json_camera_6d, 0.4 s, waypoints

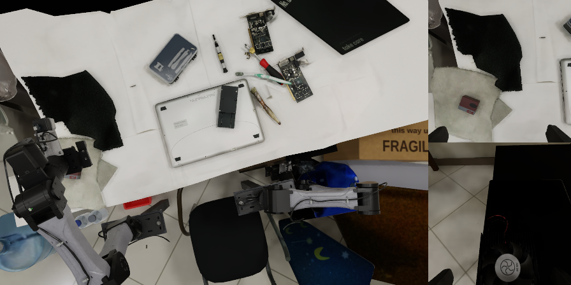R 254 54 1444, -23 -77 59, 97 -25 5, 91. L -383 17 920, -14 -41 90, 97 -23 4, 92. Camera 1554, 0 -7 -100
{"right": {"position": [0.254, 0.054, 1.444], "rotation": [-0.108, -0.581, -0.807, 0.967, -0.250, 0.051], "gripper": 0.091}, "left": {"position": [-0.383, 0.017, 0.920], "rotation": [-0.192, -0.882, -0.431, 0.972, -0.232, 0.042], "gripper": 0.092}}

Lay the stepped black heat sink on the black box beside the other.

{"right": {"position": [0.352, 0.090, 1.339], "rotation": [0.100, -0.646, -0.757, 0.992, 0.005, 0.127], "gripper": 0.092}, "left": {"position": [-0.383, 0.017, 0.920], "rotation": [-0.192, -0.882, -0.431, 0.972, -0.232, 0.041], "gripper": 0.092}}
